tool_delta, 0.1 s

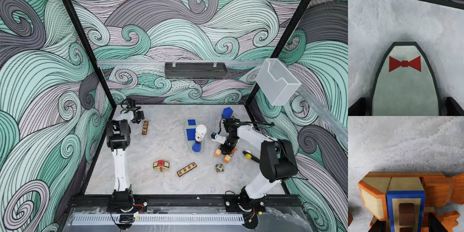R 331 823 427, 0 100 2, 64 -1 77, 48. L -298 854 729, -13 82 55, 97 -1 25, 95. Camera 869, 0 75 66, 100 0 0

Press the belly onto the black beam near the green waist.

R499500489500500500499 L501500499501500501458
